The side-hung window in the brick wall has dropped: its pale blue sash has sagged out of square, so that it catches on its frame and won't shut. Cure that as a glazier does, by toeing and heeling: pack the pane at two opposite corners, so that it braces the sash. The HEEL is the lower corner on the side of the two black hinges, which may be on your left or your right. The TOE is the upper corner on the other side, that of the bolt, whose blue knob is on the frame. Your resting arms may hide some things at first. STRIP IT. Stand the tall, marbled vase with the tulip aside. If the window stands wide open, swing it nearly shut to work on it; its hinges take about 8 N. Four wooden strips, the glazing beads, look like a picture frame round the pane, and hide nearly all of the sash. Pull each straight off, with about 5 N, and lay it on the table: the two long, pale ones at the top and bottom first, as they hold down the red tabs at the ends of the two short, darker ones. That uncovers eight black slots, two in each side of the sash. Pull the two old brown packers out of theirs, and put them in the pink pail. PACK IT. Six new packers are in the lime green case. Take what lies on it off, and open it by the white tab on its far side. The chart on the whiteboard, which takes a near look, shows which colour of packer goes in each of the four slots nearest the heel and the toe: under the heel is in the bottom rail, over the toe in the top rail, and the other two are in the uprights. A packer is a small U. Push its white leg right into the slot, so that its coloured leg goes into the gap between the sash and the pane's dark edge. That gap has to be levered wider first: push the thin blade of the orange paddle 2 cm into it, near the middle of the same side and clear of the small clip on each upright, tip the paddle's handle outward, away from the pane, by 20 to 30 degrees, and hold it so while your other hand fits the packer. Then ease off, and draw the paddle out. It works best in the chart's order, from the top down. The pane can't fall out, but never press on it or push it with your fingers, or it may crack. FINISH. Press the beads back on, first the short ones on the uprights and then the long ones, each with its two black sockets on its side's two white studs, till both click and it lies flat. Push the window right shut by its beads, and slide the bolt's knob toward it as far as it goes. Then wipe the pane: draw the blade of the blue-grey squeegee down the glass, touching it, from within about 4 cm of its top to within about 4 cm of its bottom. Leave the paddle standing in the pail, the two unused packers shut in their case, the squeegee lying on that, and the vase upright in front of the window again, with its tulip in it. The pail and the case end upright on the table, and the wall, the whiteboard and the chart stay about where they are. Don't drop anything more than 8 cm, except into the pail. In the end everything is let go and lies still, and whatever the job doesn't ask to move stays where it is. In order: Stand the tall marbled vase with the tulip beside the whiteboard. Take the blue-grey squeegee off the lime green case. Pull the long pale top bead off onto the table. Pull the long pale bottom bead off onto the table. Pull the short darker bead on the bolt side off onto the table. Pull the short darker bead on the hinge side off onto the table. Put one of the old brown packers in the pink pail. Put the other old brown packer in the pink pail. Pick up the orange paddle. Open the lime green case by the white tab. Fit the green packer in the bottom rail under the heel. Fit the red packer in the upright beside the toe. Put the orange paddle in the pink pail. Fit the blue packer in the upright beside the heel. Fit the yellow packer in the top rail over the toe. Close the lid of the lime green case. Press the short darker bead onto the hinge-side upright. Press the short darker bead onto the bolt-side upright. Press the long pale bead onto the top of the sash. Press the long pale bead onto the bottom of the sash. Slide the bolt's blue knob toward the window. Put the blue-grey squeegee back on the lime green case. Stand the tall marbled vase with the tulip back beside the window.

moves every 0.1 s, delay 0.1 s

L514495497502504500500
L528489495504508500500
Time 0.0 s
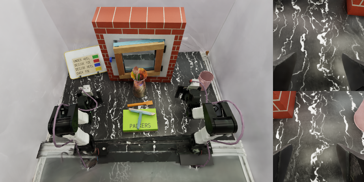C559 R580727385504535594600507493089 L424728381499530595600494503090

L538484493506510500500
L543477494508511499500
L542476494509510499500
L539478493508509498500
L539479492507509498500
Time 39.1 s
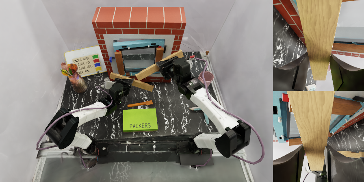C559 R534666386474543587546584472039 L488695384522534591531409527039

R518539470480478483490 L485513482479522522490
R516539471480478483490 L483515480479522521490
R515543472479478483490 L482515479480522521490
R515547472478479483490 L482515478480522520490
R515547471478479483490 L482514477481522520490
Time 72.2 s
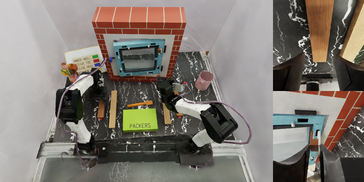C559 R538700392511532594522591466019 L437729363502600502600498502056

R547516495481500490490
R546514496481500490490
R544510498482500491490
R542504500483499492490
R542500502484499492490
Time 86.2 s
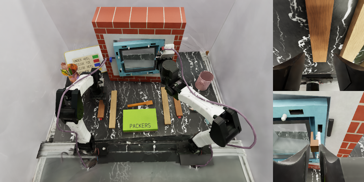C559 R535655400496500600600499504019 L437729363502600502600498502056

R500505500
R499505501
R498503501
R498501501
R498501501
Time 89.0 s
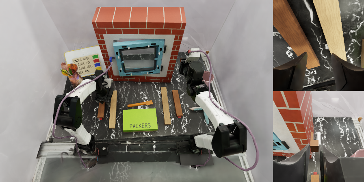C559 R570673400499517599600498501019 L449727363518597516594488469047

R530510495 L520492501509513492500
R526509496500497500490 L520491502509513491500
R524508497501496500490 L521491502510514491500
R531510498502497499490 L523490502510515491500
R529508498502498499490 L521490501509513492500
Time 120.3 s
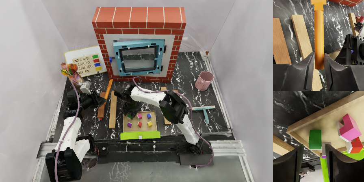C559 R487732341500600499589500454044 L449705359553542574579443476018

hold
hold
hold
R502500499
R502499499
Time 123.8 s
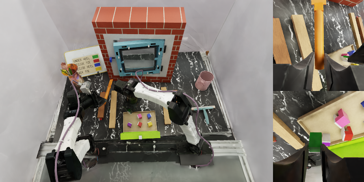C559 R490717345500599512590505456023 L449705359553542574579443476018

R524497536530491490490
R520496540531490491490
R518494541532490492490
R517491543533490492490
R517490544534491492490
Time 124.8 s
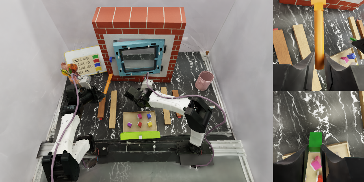C559 R508715362508575565598507480024 L450694363549543576584453473018

R509488534524496495490 L522505496489496517490
R510486534524497495490 L525502499491494516490
R508482535525497497490 L521505502493490515490
R511483535525497496490 L528506503493490515490
R512482534526497496490 L535506502494491514490
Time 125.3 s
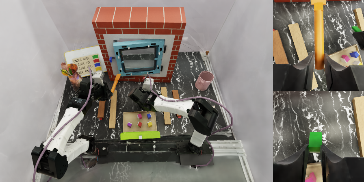C559 R512715369506559580599505489024 L464693363542557571591468472017

R511479536526498497490 L531505504496489513490
R510479535526498497490 L530506505497489512490
R510477534526498497490 L531507505498489511490
R510476533527498498490 L531507505498490510490
R511475532527497498490 L532508505499490510490
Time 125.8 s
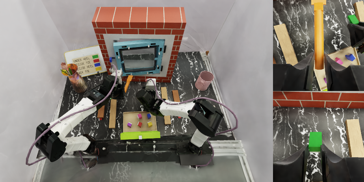C559 R518715376502541591600500498024 L482695364533565569594480474017

R513473534529497498490 L532508508499491509490
R515472536531496498490 L531508510499491509490
R511476536528496498490 L520507516500492507490
R507481533524495498490 L510506519500493506490
R500480530519496499490 L500505521500494504490
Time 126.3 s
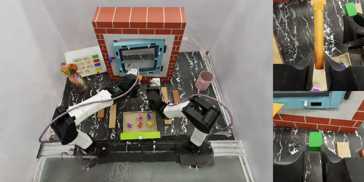C559 R525711387500516599600495501024 L497698368525569568597488477018

R497481527515496501490 L498502524501495503490
R497486525510497501490 L495501519501495503490
R495489525507498501490 L495500512501496502490
R494489521506499502490 L496498505502498502490
R493490521505499502490 L497497503502498502490
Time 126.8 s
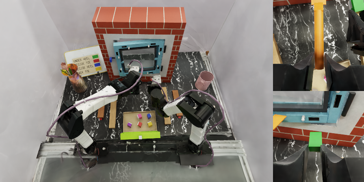C559 R526708394497506600600493504024 L498700373521570568597490480018

R494494519505499501490 L497497503502498502490
R496496520504500501490 L497497503
R496497517504500500490 L497497503
R496496516504500501490 L497498502
R496495517504500501490 L498499501
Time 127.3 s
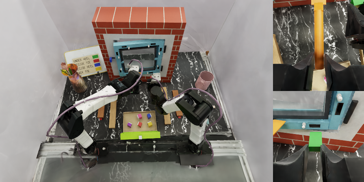C559 R525707398496505600600494504024 L498699374520569569598490481018

R496496518504500501490 L498501500
R497497519503500501490 L499502499
R497498515 L499502498
R497499512 L500502498
R497501510 L500502498
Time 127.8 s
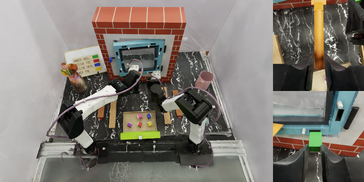C559 R525706401496503600600495504024 L497699375519568570598491482018

R497501509 L500502498
R497501509 L500502498
R498501509 L500501498
R498501508
R499498505
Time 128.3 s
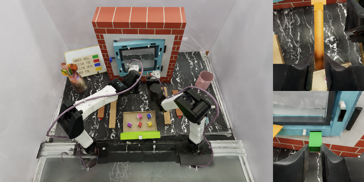C559 R525707402496504600600494504024 L497699375519569570598492482018

R499495503
R499493501503500501490
R499494501
R500497500
hold
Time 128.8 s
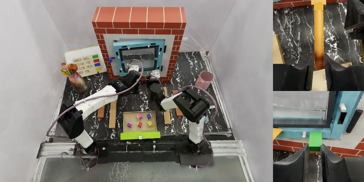C559 R524706403496501600600494504024 L497699374518569570598492482018

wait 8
L501502503499500501490
L501504507499500502490
L501504507
L500504504
L498502501
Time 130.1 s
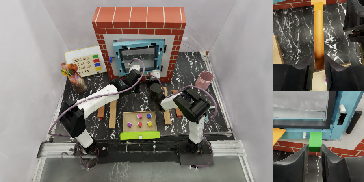C559 R524706403496501600600494504024 L498700376518570570598493482018

L498500501
L498505502
L499509503
L499510503
L499509503
L499508502
L498507502
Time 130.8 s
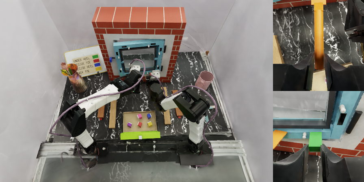C559 R524706403496501600600494504024 L498701376518570569598494481018

L498507502
L499507505
L499505508
L500503507
L501503508
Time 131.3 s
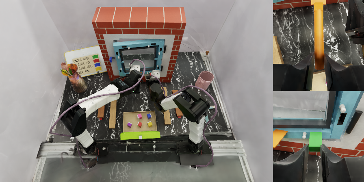C559 R524706403496501600600494504024 L498702377517570570598494482018

L501501508
L501501507
L502499508
L502498508
L502498507
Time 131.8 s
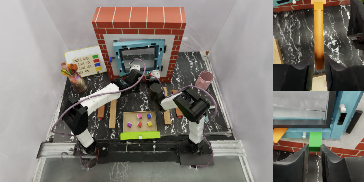C559 R524706403496501600600494504024 L498703379517569570598494482018

L502498504
L502498502
L502498501
L502498501
L502498501
L502498500
L502498500
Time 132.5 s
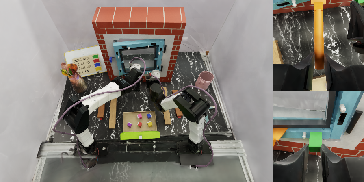C559 R524706403496501600600494504024 L498703381517570570598494482017

L502498500
hold
hold
hold
hold
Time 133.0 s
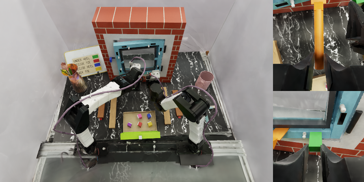C559 R524706403496501600600494504024 L499702381518570569598493482018

L499507500506500500490
L498514500512499500490
L498521500517498500490
L497521501521497499490
L496511502517497500490
L496509502517497498490
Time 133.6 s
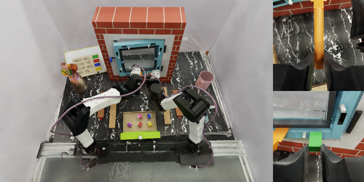C559 R524706403496501600600494504024 L499710381519559579598495480018

L497508502515497498490
L498509501516497497490
L498505501512497498490
L498504501511497498490
L497504502511496498490
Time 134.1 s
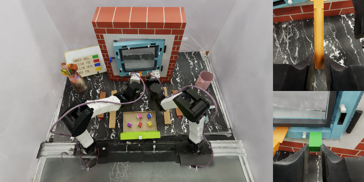C559 R524706403496501600600494504024 L499714381520549585598496479018

L497506503512496497490
L497507503513496497490
L497507503513496497490
L497504502510496498490
L497501501507497498490
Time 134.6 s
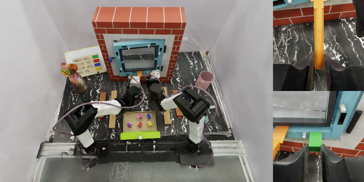C559 R524706403496501600600494504024 L499717382521539590598496479017

L497499500505497499490
L498498499504498499490
L498498499504498499490
L497498499504498499490
L497498500503497499490
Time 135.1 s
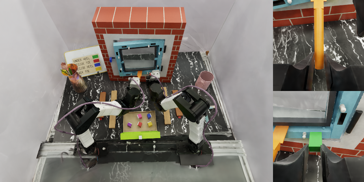C559 R524706403496501600600494504024 L499717382521536591598496479018

L496497500502497499490
L497498500501497500490
L496499501
L497499501
L497499501
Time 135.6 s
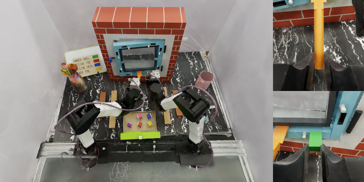C559 R524706403496501600600494504024 L499717382520534592598496480017

L498500500
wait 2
R500501502
R500501503498501500490
R499502505
R499502506497501500490
R498499506
R498496507
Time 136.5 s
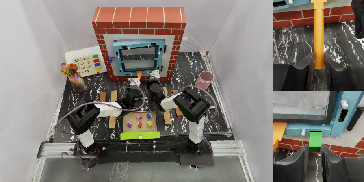C559 R525708403496504600600492504024 L499717382520534592598496480017

R498493507501501503490
R497491507501501503490
R497490507502501504490
R498492507502501503490
R500496504
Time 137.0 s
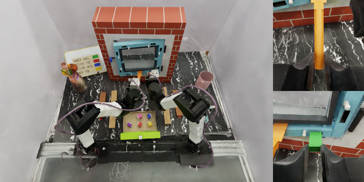C559 R524707404496505600600493504024 L499717382520534592598496480017

hold
hold
hold
hold
hold
R500499501
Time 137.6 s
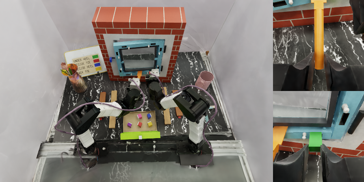C559 R524707405497504600600494504024 L499717382520534592598496481017

R500498502
R500498504
R500498504
R500499503
R500499503
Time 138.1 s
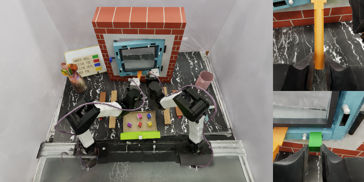C559 R524707405497504600600494504024 L499717382519534592598496481017

R500499503
R500499503
R500499503
R500499503
R500499503
R500499503
R500499503
R500499503
R500499503
R500499503
R500499503
R500499503
R500499503
R500499503
R500499503
R500499504
R500499506
R500499508
R500499510
R501499510
R501499509
R501499509
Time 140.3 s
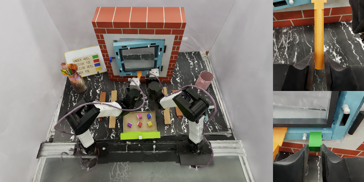C559 R524707405497504600600494503024 L499717382519534592598496481017

R501499509
R501499509
R500499509
R501499509
R501499509
R501499509
R500499509
R501499509
R501499509
R501499509
R501499503
R501499498
R502499494
R502499494
R502499491
R502499488
R502499486
R502499483
R502498481
R503495483
R502492485502500502490
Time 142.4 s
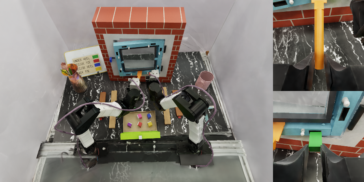C559 R525709404498506600600492503024 L499717382519534592598496481017

R502489488503500502490
R502489489503500502490
R502490489502500502490
R502491489
R501491491
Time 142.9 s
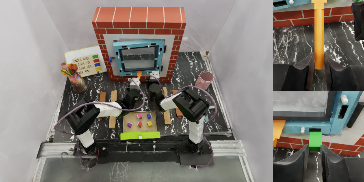C559 R525709402498505600600493503024 L499717382519534592598496481017

R500494495
R500499498
R501504499
R500504500
R500503500
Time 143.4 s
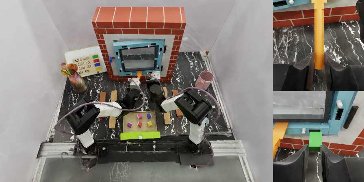C559 R525706400498503600600494502024 L499717382519534592598496481017

R499502500
R499502500
R499502500
R499502500
R500502500
R500502500
R500502504
R500502507
R499502510
R498502512
R497501514
R497502516
R499503515
R499504512
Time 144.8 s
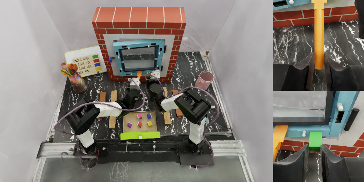C559 R525705402498503600600495502024 L499717382519534592598496481017

R499505509
R498505508
R498504508
R498504508
R499503506
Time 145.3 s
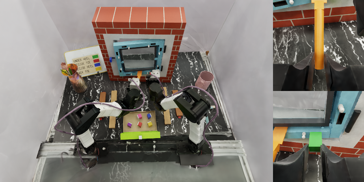C559 R525706404498503600600495502024 L499717382519534592598496481017

R500502503
hold
hold
hold
hold
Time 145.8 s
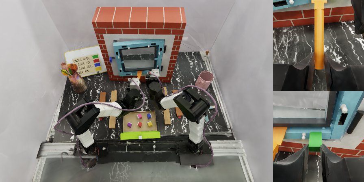C559 R524707405497504600600494503024 L499717382519534592598496481017

hold
R500500502
R500500503
R500500504
R501500504
R500500503
R500500502
hold
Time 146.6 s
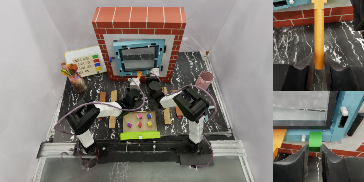C559 R524706406498504600600495503024 L499717382519534592598496481017

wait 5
R501500502
R500501503
R500500505
R500501506
R500500504
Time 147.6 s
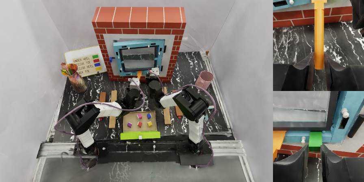C559 R524706407498504600600494503024 L499717382519534592598496481017

R500500502
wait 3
R500500503501500500490
R500500506
R500500509
R500500510502500500490
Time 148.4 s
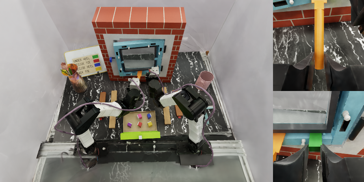C559 R524707409498504600600495503024 L499717382519534592598496481017

R500500509
R499500509
R500500506
R500500506
R500500506
R499500506
R500500506
R500500506
R500500506
R500500506
R500500506
R500500506
R500500506
R500500506
R500500506
R500500506502499499514 L500497499497499501490
R500500506502499499509 L500494498495499502490
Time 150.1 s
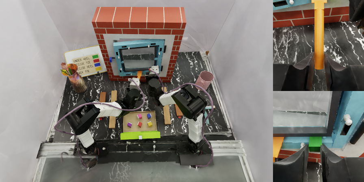C559 R524707411498503600600495502023 L499717382519534592598496481017

R500500506502499499508 L499492497492498503490
R499499505 L499490497490498504490
R499499495 L499492497492498502490
R500500488 L500494498494498500490
R500500485 L500496498497498498490
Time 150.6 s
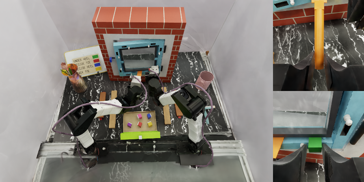C559 R524707411498503600600494502031 L499715381516541590598501482017

R500500480 L500495498496499498490
R501497479 L500494498495499498490
R499493479 L500493498494499498490
R500488480503500502500 L500493498494499498490
R502483482504501503500 L500493498495500498490
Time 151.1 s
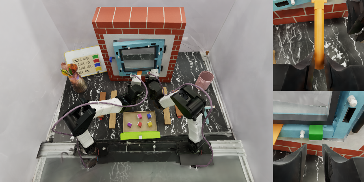C559 R524711407496506600600492504031 L498714381515544588599501483017

R503482485504501503500 L500494498495500498490
R504483488504501502500 L501492498494500498490
R504486491504501502500 L501490497492501498490
R503488492504501502500 L502489497492501498490
R503488492504501502500 L502491497494502498490
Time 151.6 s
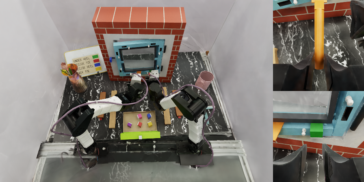C559 R524710405496505600600493504031 L497712381513549586599502484017

R503488492504501502500 L504493497495502497490
R502489493503501502500 L505495497497502496490
R501489496503501501500 L506495497497502496490
R501493499 L506495497497502496490
L506495497497502496490
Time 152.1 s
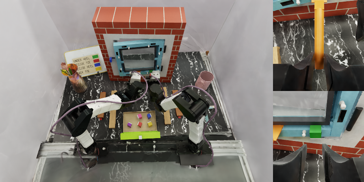C559 R525706403497501600600495503031 L496712381511551585599502485017

R501504500 L507495497498503496490
R500505500 L508496497499503497490
R500504500 L509496498499503497490
R500504500 L510496498500503497490
R500504500 L510496499500503497490
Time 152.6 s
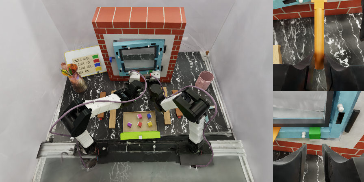C559 R525706403497500600600495503031 L496711380511553584599501486017

R500504500 L509497499501503498490
R499504500 L508497499501503498490
R499504500 L507497500501502498490
R499503500 L506497500
R500503500 L505497501
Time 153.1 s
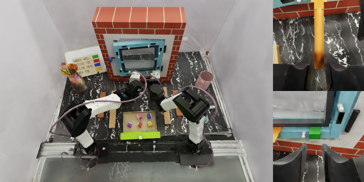C559 R525706403497500600600495503031 L496711380512554583599500485017

R499503500 L503497502
R499503500 L502497502
R500503500 L501497502
R500503500 L501497502
R500503500 L500497502
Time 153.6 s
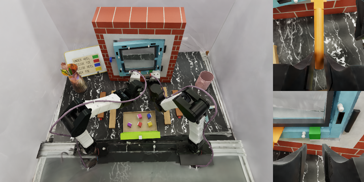C559 R525706403497501600600495503031 L497711380514554583599499484017

R499503500 L500498502
R499503500 L500498502
R499502500 L500498502
L500498501
L500498502
L500498501
L500498501
L500498501
L500498501
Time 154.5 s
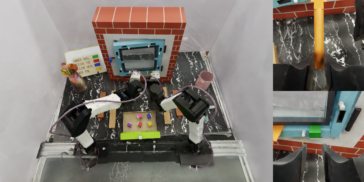C559 R525707403497501600600494503031 L497711380514554583599498484017

L500498501
L500498501
L498500494
L497501486
L495502478
L493504472
L490506471
